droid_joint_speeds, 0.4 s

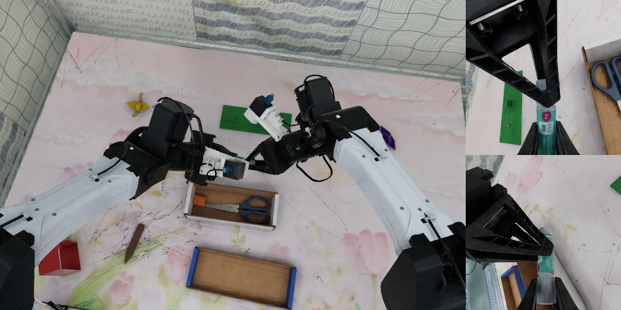R joints 24 127 106 -56 -47 -15, 385 2 120, -15 73 -66, 64 -44 -63, 18. L joints -22 104 65 -10 31 70, 389 48 105, 30 -71 -64, -89 5 -46, 18. Camera 150 12 767, 35 4 -94, 15 -99 1

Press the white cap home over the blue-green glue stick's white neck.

[0.00, 0.00, 0.00, -0.01, 0.00, 0.00, 0.86, 0.00, 0.00, 0.00, 0.00, 0.00, 0.00, 0.85]
